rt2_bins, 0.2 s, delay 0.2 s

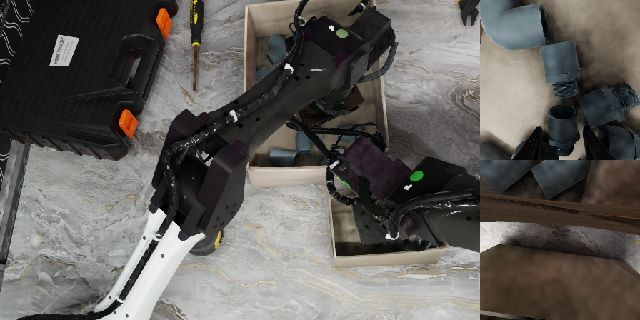R 219 -86 47, 19 6 -98, 26 -97 -1, 22. L 406 14 26, 14 15 -98, 46 -89 -7, 45. Camera -1 -5 868, 35 16 -92, 6 -99 -15

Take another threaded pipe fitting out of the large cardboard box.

0 128 128 128 128 128 128 155 128 128 128 128 128 128 216
